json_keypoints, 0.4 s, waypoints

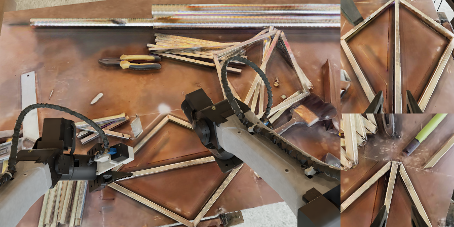R 247 -260 69, -2 -39 -92, -100 -8 5, 35. L 302 0 62, -9 -77 -63, -99 13 -2, 33. Camera 91 -43 702, 44 -15 -88, -33 -95 0
{"right": {"points": [248.8, -214.1, 179.9, 273.9, -258.3, 67.9, 219.6, -262.5, 70.6]}, "left": {"points": [312.7, 93.0, 136.9, 275.7, 3.5, 61.2, 328.2, -3.4, 62.2]}}

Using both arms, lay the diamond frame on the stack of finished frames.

{"right": {"points": [264.9, -197.6, 169.1, 287.7, -261.2, 66.2, 232.5, -258.0, 66.8]}, "left": {"points": [306.6, 92.0, 129.9, 268.2, 4.3, 53.1, 319.9, -2.0, 52.0]}}
